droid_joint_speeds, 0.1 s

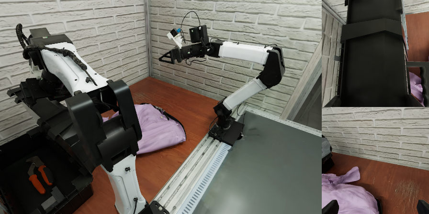R joints 0 56 55 -16 -25 0, 337 -236 337, 87 42 -27, 40 -91 -12, 90. L joints -8 95 106 -64 -19 2, 416 293 314, 62 22 -75, 2 -96 -27, 75. Camera -159 406 606, 51 -63 -58, -78 -63 0

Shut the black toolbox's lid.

[0.00, 0.00, 0.00, 0.00, 0.00, 0.00, 0.00, 0.68, -0.07, -0.10, 0.23, 0.82, 0.27, 0.17]
